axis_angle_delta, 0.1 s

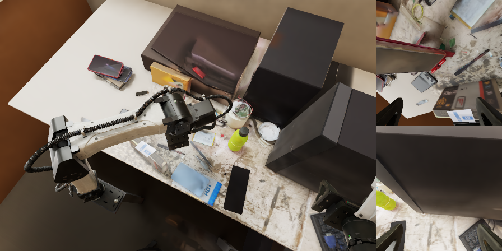R 273 -355 305, 83 -1 -56, 0 -100 1, 94. L 302 128 167, 26 29 -92, -71 -59 -38, 93. Camera 84 -32 794, 36 17 -92, 42 -91 0

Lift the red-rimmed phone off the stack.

right position: 0.0 0.0 0.0
left position: 2.1 3.5 3.4; rotation: -0.02 -0.69 0.72 17.9; gripper: 9.4
